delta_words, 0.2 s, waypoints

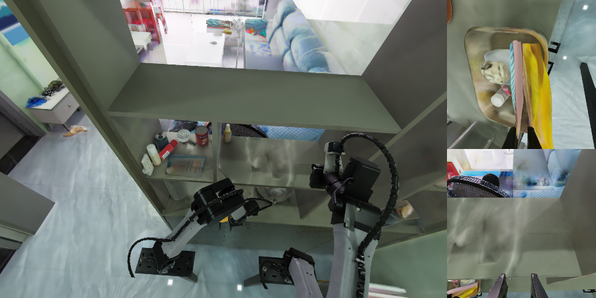R 334 514 334, 9 53 84, 100 -3 -9, 23. L 76 964 326, -6 93 37, 12 37 -92, 11. Camera 1127, 2 79 62, 100 -3 0

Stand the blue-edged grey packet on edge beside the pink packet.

R right 0 open 1 L right 4 up 12 away 9 tipaway 3 ccw 1 tipright 1 close 1
